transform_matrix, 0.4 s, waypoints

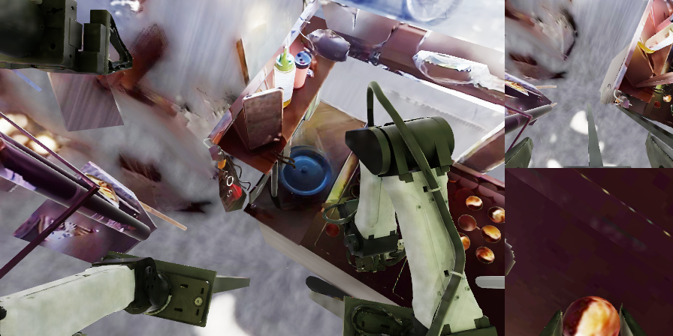R 174 -231 16, 7 -37 -93, -98 -20 1, 45. L 274 273 581, 45 -2 -90, 1 -100 3, 92. Camera 61 4 829, 36 15 -92, 17 -98 -9
right matrix: 0.190 -0.979 0.070 0.174 -0.906 -0.203 -0.371 -0.231 0.377 0.007 -0.926 0.016; gripper: 0.045
left matrix: 0.895 0.009 0.445 0.274 0.022 -0.999 -0.024 0.273 0.445 0.031 -0.895 0.581; gripper: 0.092

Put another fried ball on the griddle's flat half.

right matrix: 0.193 -0.978 0.076 0.180 -0.910 -0.208 -0.359 -0.228 0.367 0.000 -0.930 0.026; gripper: 0.036
left matrix: 0.895 0.008 0.447 0.274 0.021 -1.000 -0.024 0.273 0.446 0.031 -0.894 0.582
